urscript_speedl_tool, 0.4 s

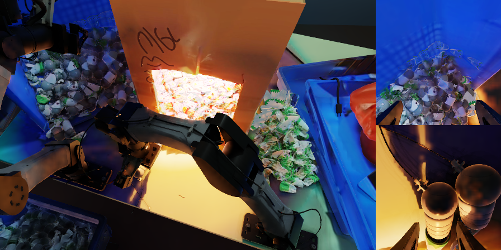R -133 705 272, 0 100 1, -91 0 42, 48. L -308 420 517, 22 51 83, 96 2 -27, 92. Camera 1107, 0 87 49, 100 0 0

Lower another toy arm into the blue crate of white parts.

speedl(in_tool([0.000, 0.001, -0.001, 0.00, 0.00, 0.00]), a=5) # right
rq_move(121) # right
speedl(in_tool([0.000, 0.000, 0.000, 0.00, 0.00, 0.00]), a=5) # left
rq_move(0) # left
